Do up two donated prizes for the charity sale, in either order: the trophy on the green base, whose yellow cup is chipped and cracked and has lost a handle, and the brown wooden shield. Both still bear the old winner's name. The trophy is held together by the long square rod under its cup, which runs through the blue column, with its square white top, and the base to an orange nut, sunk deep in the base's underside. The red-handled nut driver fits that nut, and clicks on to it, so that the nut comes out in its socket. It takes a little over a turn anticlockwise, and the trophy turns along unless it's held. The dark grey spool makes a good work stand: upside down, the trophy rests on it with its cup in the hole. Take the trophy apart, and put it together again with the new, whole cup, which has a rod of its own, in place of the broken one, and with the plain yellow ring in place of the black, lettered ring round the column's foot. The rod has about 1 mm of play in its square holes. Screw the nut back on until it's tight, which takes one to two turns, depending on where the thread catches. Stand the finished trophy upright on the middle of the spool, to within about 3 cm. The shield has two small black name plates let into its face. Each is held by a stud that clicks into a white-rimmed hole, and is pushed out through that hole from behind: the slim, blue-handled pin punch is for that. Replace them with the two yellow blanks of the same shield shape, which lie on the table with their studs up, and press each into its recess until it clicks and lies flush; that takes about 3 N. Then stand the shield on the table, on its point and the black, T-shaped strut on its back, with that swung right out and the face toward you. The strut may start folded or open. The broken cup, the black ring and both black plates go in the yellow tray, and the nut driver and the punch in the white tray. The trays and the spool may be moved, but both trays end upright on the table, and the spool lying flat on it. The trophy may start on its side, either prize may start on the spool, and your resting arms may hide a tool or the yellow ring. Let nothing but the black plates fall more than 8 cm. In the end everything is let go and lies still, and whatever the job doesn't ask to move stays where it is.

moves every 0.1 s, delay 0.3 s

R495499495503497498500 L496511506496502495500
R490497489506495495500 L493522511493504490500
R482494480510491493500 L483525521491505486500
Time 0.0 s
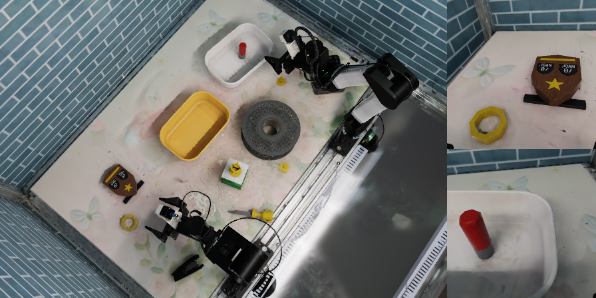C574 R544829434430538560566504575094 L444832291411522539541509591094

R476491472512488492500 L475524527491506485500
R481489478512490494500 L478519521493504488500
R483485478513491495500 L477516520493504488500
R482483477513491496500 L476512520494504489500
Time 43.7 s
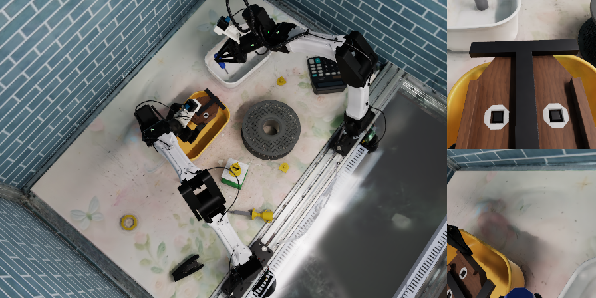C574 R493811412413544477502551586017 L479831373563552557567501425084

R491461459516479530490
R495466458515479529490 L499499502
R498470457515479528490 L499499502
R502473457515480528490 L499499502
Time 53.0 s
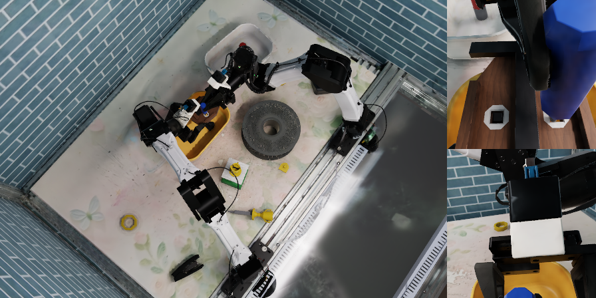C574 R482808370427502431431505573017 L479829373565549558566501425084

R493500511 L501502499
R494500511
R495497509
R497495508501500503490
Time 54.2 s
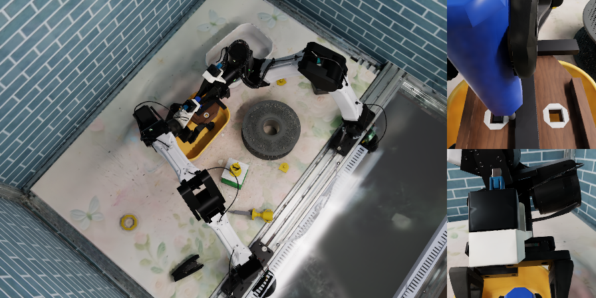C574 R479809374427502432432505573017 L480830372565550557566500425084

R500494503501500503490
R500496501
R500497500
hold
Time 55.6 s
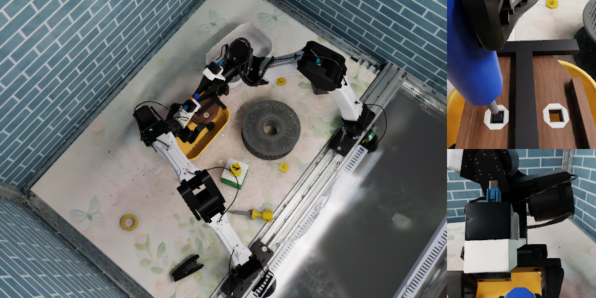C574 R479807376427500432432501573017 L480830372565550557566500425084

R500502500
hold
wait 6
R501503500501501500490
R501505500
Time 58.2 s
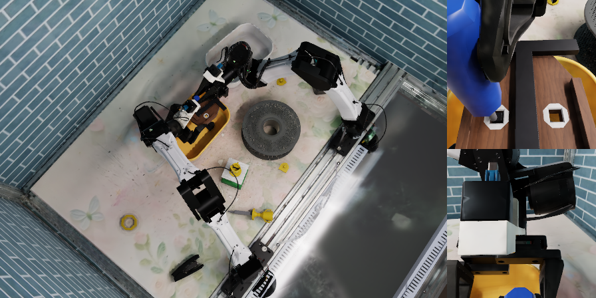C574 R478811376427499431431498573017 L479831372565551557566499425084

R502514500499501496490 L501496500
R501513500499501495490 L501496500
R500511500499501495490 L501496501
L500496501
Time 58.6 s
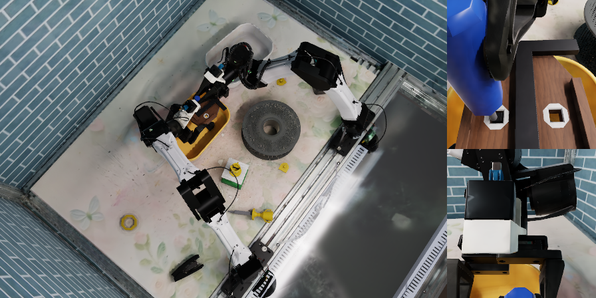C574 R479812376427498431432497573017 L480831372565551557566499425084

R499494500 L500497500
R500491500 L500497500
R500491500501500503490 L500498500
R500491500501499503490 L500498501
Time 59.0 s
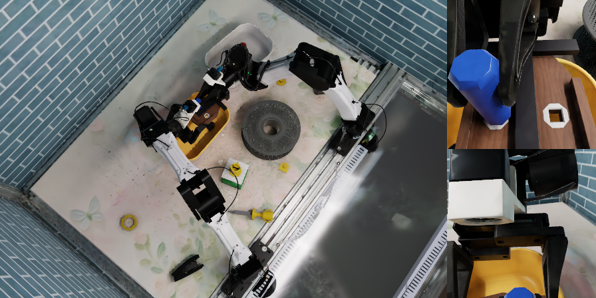C574 R479817376426502432432503574017 L480831372565550557566499425084

R500491500501499503490 L500498500
R500491500501499503490 L500498500
R500491500501500503490 L499498500
R500491500501500503490
R500491500501500503490 L500498500
R500492500
R500493500
R500494500
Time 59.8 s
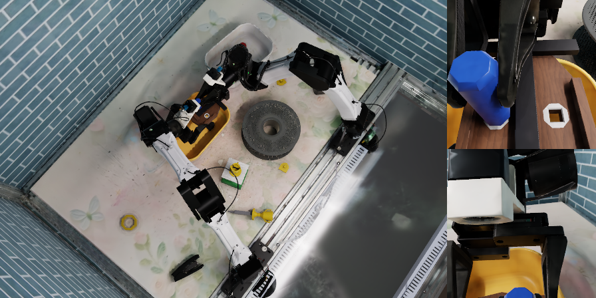C574 R479817376426502432432502574017 L480831372565550557566499425084

R500494500
R500495500
R500496500
R499497500
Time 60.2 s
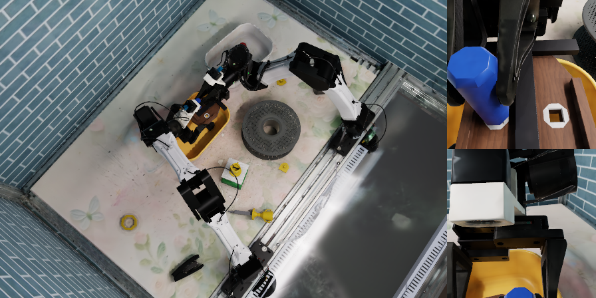C574 R479817376426501432432501574017 L480831372565550557566499425084

hold
hold
hold
hold
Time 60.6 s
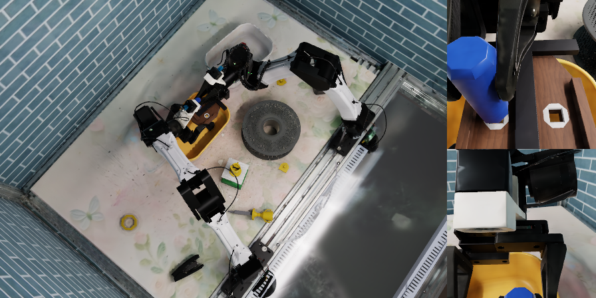C574 R479815376426501432432500574017 L480831372565550557566499425084

hold
R500494500499500498490
R501487500
R501482500
R500480500
R500487500500500499490
R500496500
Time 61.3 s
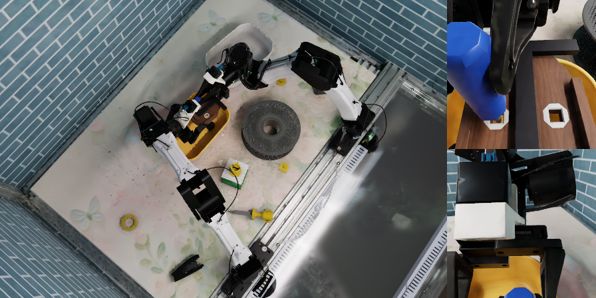C574 R479812376426501432432500574017 L480831372565550557566499425084

R500502500499500497490
R500503500499500497490
R501501500
R501499500499499498490
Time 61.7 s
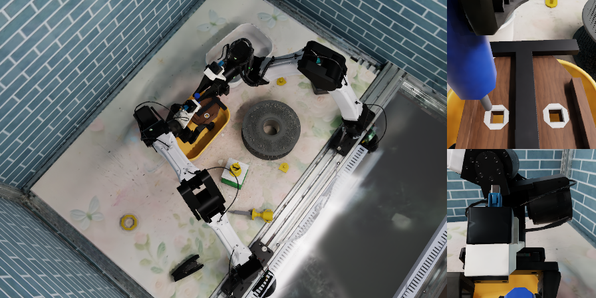C574 R479807376426500432432499574017 L480830372565550557566499425084

R505495503499499497490
R509493507499498496490
R514487518498500493490
R517482527497502491490
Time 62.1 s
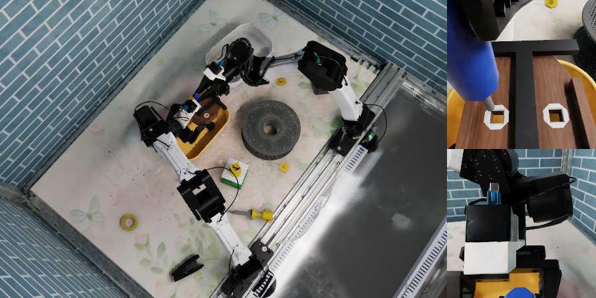C574 R479807376426500432432500574017 L480830372565550557566499425084

R513488522497502492490
R505493525497506490490 L503498501498498501490
R496501529497509487490 L505496502496497502490
R492505531497510485490 L506494503495496503490
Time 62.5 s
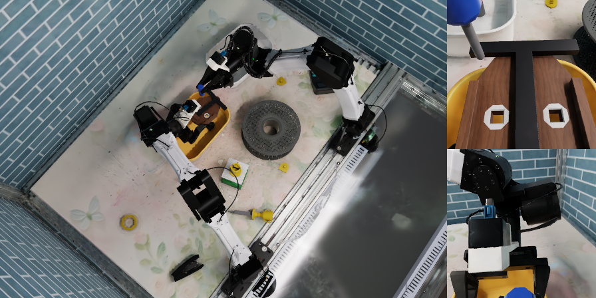C574 R483799385424502435435504576017 L480830372565550557566499425084

R487508536498514482490 L510487504493494506490
R484513541499518480490 L514484503490492509490
R487518530499514483490 L510489502491492508490
R488528527499514480490 L510485503491488510490
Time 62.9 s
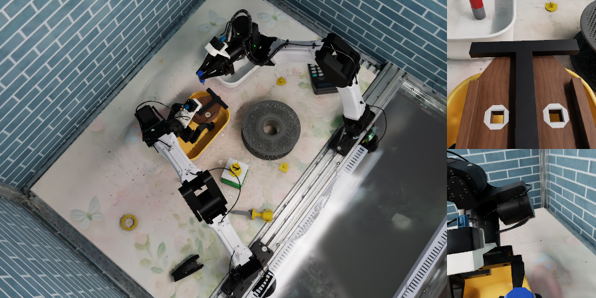C574 R481795393419508442443510581017 L482827372564551557567498426084

R487539528499515477490 L509485501490483511490
R487544532501516474490 L509485500489479511490
R489552534502516471490 L507481503492478512490
R496562531502515468490 L502485505495478511490
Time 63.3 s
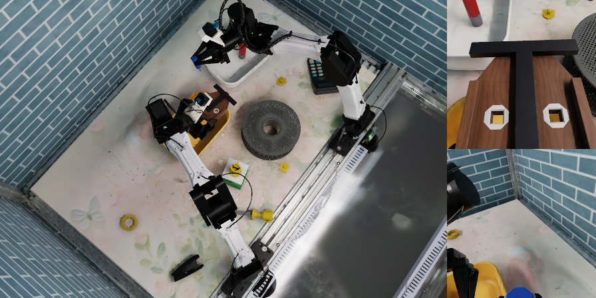C574 R476792402413519455457515589017 L489820371557559557572497431084

R502567528502514467490 L496492505496478509490
R509568524502512466490 L491503506497479508490
R513566521503510466490 L488508507498481507490
R519563517504508466490 L487510509500485507490
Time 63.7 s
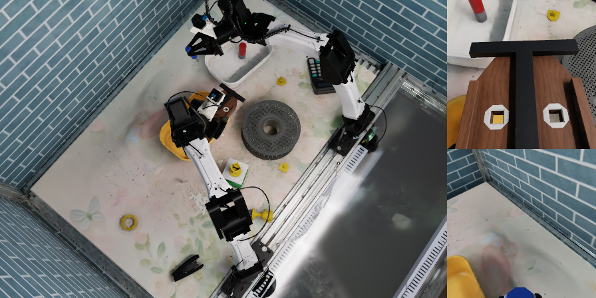C574 R472796412413539470475517595017 L497812369544566561581499441084

R524562514505507466490 L486509510501488506490
R530562510505505465490 L485504511502491506490
R533560509505503465490 L486500511503493506490
R536559507505502465490 L487498511503494506490
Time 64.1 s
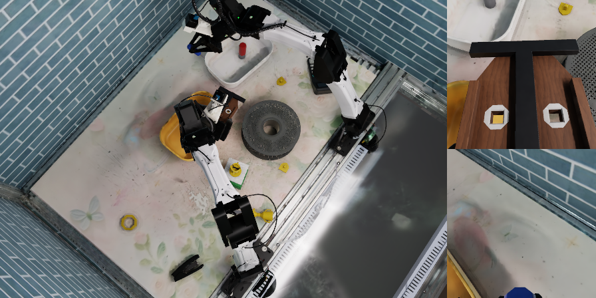C574 R475805419422561483490515598017 L497815368537569562587498451084

R539557505505500466490 L488498510503495506490
R540555502505499466490 L488499509502495506490
R540552501505498467490 L488499509502495506490
R536552500505497470490 L490499508502495505490
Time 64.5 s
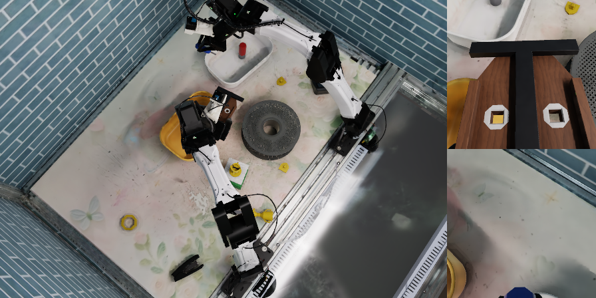C574 R481811423437577492498509600017 L497816368536569563588499452084

R533553499504496472490 L493500506501497503490
R526561496502496476490 L496500504
R519567495501495480490 L498501502
R514568492499496485490
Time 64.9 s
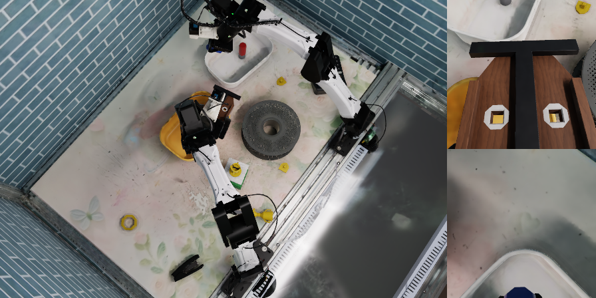C574 R490818426456590499501501600017 L494815370531569565589503455084

R510564491498496489490
R505545493499497493490
R502534495499497496490
R500530496499497497490
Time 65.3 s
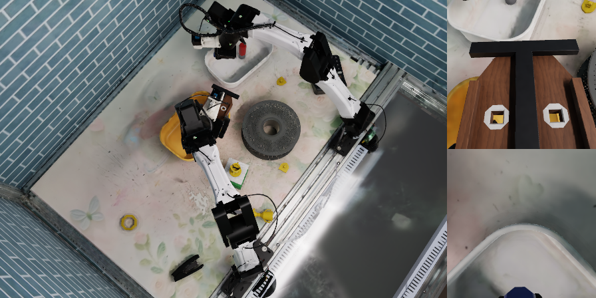C574 R496831425470595500499499600017 L494816370529570566590504456084

R503530493498497496490
R506531492498497495490
R507531492498497494490
R507530492498497494490
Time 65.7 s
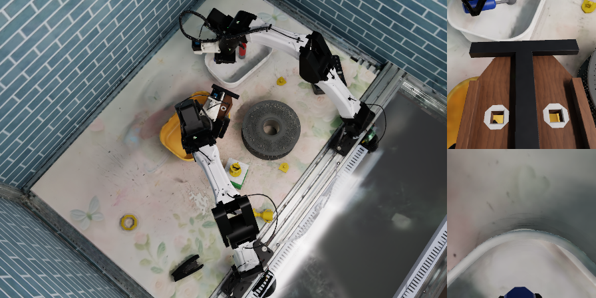C574 R495838426470596501499499600017 L494815370529570566590504456084

R506528492498497494490 L501503500
R507527491497497494490 L501503499
R508529490497497494490 L501503499
R509532490497497493490 L501503499
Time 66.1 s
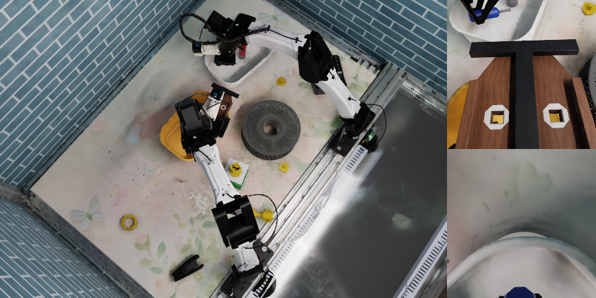C574 R495841426470595502499498600017 L493815371529569566590505456084

R509531490497497493490 L501503499
R508526491497497494490 L501503500
R508525491497497494490 L501502499
R509525490497497493490
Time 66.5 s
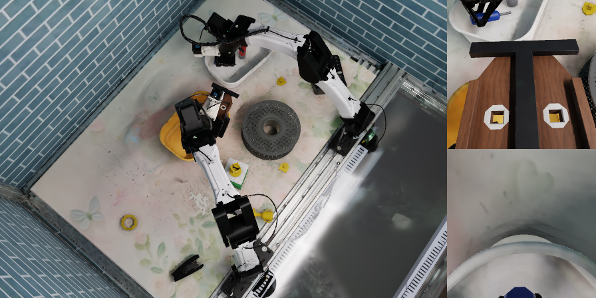C574 R495843426470595502499498600017 L493815371529569566590504456084

R509524490497497493490
R509524490497497493490
R508522491497497493490
R507519493497498494490
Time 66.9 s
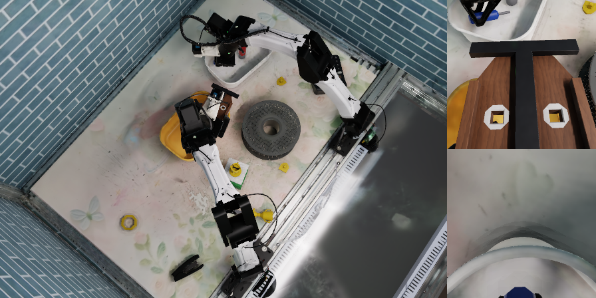C574 R495844426470595502499498600017 L493815371529569566590504456084

R506515495497499495490
R505508497498500497490
R503501499
R501498500
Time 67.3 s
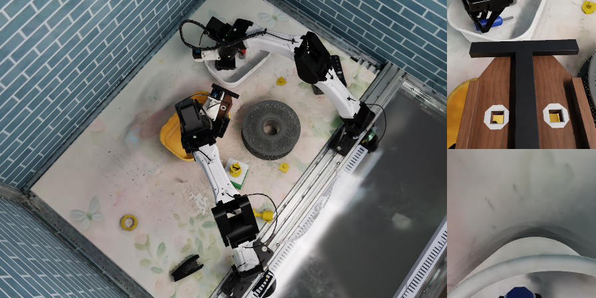C574 R497849424475597499496500600017 L494815371529570566590504456084

R501498500
R500498500
R500498501
R500498501
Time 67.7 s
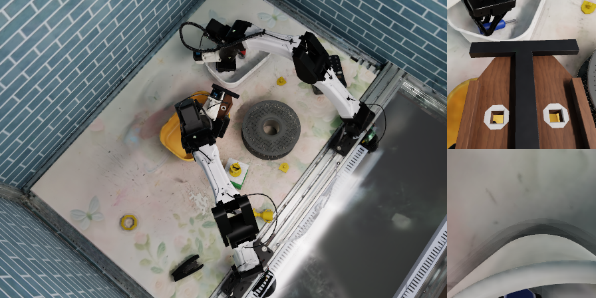C574 R497850423476597498496501600017 L494815371530570566590503456084

R500498501
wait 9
R499499500500500501514
R499498500500500501514
R499498500500500501512
R498497500
R498497500
R498497500
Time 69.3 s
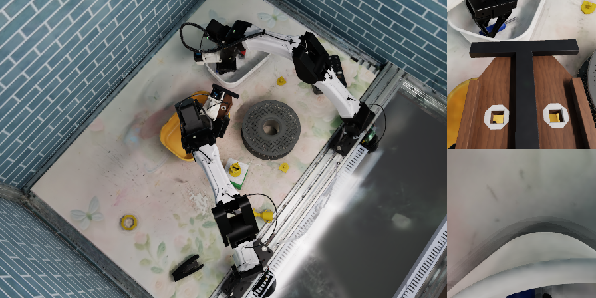C574 R498850423477597498496501600029 L494815371530570566590503456084

R498497501
R498497501
R504489498499500498500
R510482495498500495500
R511468495498499495507
R509457497500498496507
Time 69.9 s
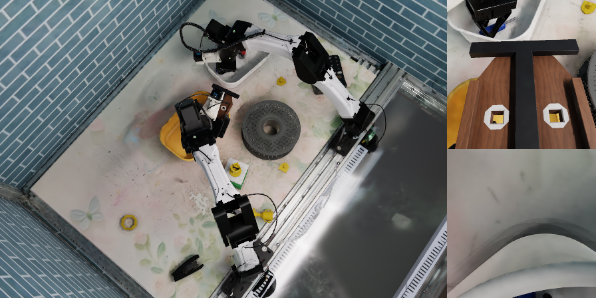C574 R498851423476597497496502600029 L494815371530570566590503456084

R518449501502493496500
R529447503505488495500
R545450503507482494500
R556453504509478493500
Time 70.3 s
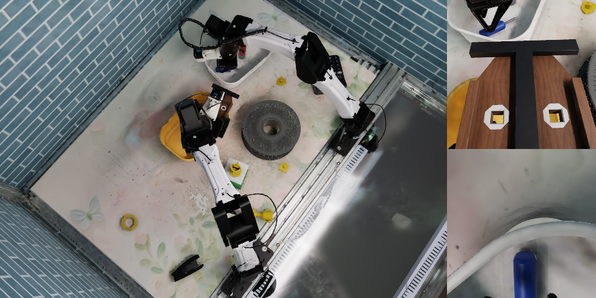C574 R499843422479598496495503600036 L494815371530570566590503456084

R560465502508478492500
R557479499507479491500
R550491496505481490500
R548500493504483490500
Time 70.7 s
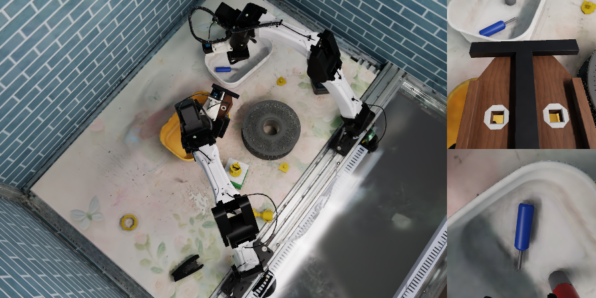C574 R512825423481598499478496597036 L494815371530570566590503456084

R548502492503485490500
R549502492503487491500
R546503493503488492500
R545507492502488493500
